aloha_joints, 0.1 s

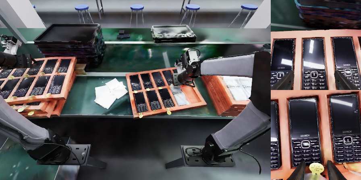R joints 9 98 56 -19 2 3, 389 -249 43, 48 5 -88, 10 -99 0, 39. L joints 41 106 91 -38 22 26, 402 582 173, 65 8 -75, 12 -99 0, 75. Camera -70 -4 557, 61 1 -79, 1 -100 -1
[0.715, 1.842, 1.582, -0.668, 0.389, 0.462, 0.81, 0.164, 1.702, 0.980, -0.337, 0.040, 0.044, 0.43]

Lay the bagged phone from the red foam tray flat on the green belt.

[0.717, 1.851, 1.473, -0.586, 0.371, 0.466, 0.81, 0.166, 1.688, 0.981, -0.350, 0.042, 0.047, 0.10]
